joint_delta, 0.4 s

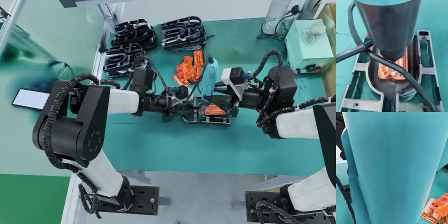R joints 10 97 26 57 -65 -12, 296 -24 138, 24 96 -10, 97 -25 -3, 32. L joints -10 106 41 0 57 61, 292 36 35, 8 -87 -49, -100 -9 -1, 18. Camera 0 0 702, 38 15 -91, 5 -99 -14

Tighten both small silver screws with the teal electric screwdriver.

R501525489536513502468 L501500496495497498482
